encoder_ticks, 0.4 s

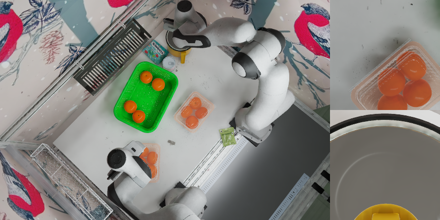R joints -11 25 3 -115 -2 139 104, 601 -392 150, 0 0 -100, -92 -40 0, 42. L joints -1 -38 0 -159 1 118 45, 321 302 306, -5 1 -100, -1 -100 -1, 78. Camera 211 190 1523, 12 -14 -98, -74 -67 1
1927,2333,2079,743,2026,3635,3236,42,2042,1618,2044,239,2055,3396,2555,78

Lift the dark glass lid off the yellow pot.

1927,2330,2079,741,2027,3634,3236,35,2042,1618,2044,239,2055,3396,2555,78
